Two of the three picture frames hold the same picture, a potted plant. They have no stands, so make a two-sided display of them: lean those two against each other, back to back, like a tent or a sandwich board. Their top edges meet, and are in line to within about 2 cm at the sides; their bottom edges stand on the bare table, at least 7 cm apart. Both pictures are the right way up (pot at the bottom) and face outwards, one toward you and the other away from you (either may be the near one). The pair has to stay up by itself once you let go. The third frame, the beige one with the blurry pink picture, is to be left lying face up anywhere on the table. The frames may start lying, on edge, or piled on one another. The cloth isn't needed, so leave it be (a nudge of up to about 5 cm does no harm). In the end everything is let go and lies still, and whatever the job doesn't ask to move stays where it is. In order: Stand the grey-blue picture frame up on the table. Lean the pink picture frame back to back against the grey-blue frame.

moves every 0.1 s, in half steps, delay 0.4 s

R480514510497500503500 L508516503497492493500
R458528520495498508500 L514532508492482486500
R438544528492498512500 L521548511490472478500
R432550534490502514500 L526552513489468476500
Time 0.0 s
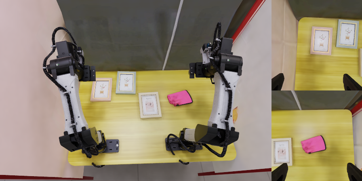C561 R573660364499588548600500502094 L435661357497589546600500506094

R446538533493504511500 L523544515492470479500
R448536532493508511494 L522544513492468479494
R444536532493508511494 L523546515492466479494
R447538529493506509500 L521544511490470480500
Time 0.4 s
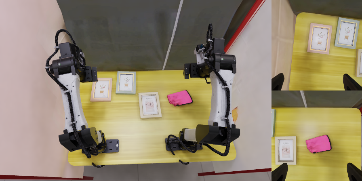C561 R566664365494589544600504506094 L437666357499591542599495513094

R443542530491506510493 L523544510490468480493
R439544532490508508493 L523548510488466481493
R442540528492508507500 L524546508488468481500
R440542529490506508494 L522548507488466481494
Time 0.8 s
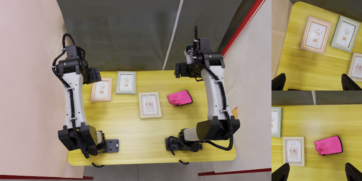C561 R556671369488591539599510507088 L440673358502593537595487528089

R440544529490508508494 L522548507488464481494
R444540528491506505500 L521544505488468481500
R438544528489506506493 L521546505488468481493
R435546527488506507493 L519548506488466479493
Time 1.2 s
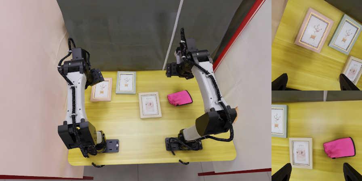C561 R546678372484593533599514506081 L442680358505595532589481543081

R442540526489506506500 L519544504488470481500
R436538529489506506494 L517544504488468479493
R430534531490506508494 L514546503488466479493
R434526529492504507500 L513542501488468479500
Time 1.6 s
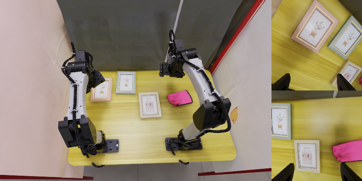C561 R537684376482594528598517505072 L444687359506596527579478557073

R430528531492504507493 L509544501488466479494
R428530530490504508493 L505544502487464477494
R432526528492504507500 L503540501488468479500
R426532526488504509494 L494542502487466477493
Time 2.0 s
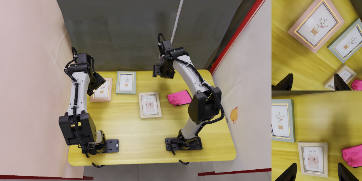C561 R528693379482596520598517503065 L445694359510597523568476570065

R424534525488504507494 L492542501487464477493
R429528522488504507500 L492538501488468479500
R426534519485504506500 L491538499489466476500
R425536516482504505500 L490538502488466475500
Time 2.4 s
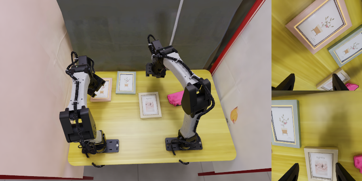C561 R519699383482597515598518501057 L445700359515597520555475580058

R434534512482504505500 L491534499489468476500
R437546503479504501500 L491538499488466475500
R446550493478504500500 L492540497490466474500
R455544489478502498500 L494534496491470476500
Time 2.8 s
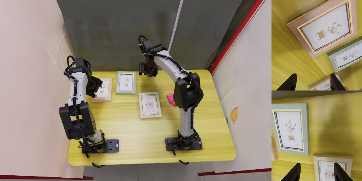C561 R508705389481597512598520500053 L443705360520596519539475589054

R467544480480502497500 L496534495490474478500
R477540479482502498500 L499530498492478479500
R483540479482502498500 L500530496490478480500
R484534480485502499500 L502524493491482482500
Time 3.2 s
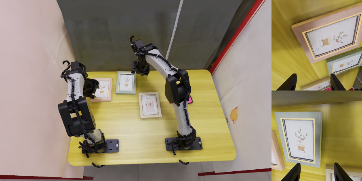C561 R498711394479597509598521499053 L439711360525595519522476595054

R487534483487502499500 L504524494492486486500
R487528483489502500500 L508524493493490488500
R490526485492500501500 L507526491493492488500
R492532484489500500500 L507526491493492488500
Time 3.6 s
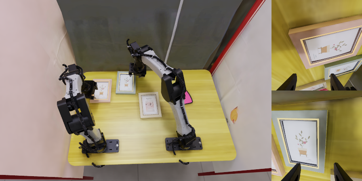C561 R495716393480598506598520498053 L437715361529594520512476596054

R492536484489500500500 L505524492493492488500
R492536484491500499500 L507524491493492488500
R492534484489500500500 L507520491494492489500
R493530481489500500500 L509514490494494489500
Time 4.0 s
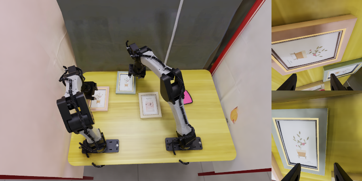C561 R494719393481598504598519497053 L437718361530593520507477597054

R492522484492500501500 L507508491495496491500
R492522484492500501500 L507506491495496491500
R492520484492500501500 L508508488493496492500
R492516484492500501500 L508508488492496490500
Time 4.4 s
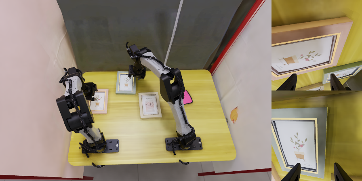C561 R494721393481598504598519497053 L437720361531593521504477597054

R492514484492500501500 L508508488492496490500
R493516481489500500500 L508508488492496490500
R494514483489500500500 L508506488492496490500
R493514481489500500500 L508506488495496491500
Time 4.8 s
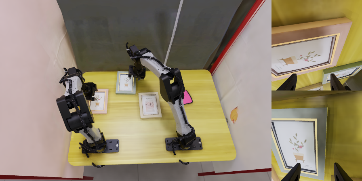C561 R494722393481598504598519497053 L437720361531593521504476597054

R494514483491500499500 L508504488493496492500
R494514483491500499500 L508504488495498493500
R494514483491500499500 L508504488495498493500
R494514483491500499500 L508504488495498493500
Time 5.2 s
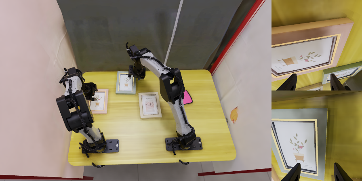C561 R494722393481598504598519497053 L437721361532593521504477597054

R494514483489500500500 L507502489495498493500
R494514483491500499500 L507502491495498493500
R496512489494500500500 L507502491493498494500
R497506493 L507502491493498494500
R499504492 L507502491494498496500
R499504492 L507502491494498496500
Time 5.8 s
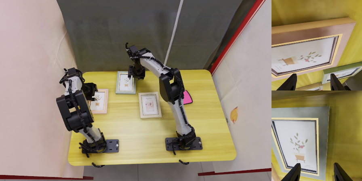C561 R494722392481598503598519497053 L437721361532592521503477597054

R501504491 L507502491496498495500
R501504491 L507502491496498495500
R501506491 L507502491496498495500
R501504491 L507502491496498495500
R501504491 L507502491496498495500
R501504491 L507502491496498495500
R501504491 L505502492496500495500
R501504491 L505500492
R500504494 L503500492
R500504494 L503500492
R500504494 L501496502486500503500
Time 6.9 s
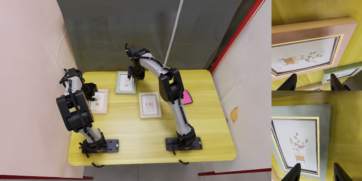C561 R493723392481598502598519497053 L437721361533592521502477597054

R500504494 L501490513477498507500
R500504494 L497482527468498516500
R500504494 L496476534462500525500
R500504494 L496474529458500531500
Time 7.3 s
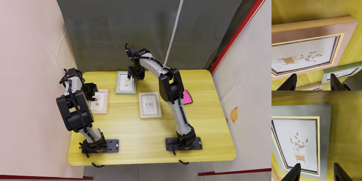C561 R493723392481598502598520497053 L438721361534592520502478597054

R500504496 L493476520453498535500
R500504496 L490480512453498539500
R500504496 L490480508452498542500
R502504495 L489494500457500540500
